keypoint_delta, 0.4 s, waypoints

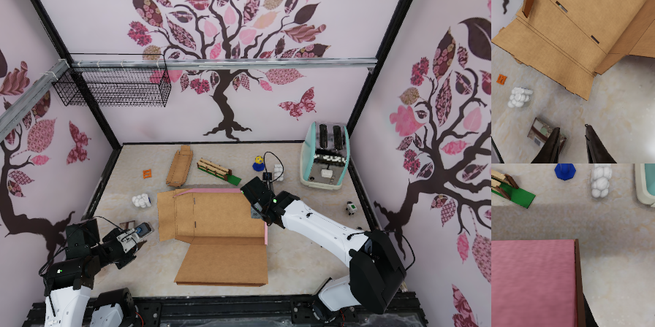R 73 737 443, 4 81 59, 100 -3 -2, 9. L -326 725 316, 32 70 64, 58 39 -71, 26. Camera 879, 0 76 65, 100 0 0

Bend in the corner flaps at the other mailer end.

R496531518505541400488542403 L514487502491511488481531473
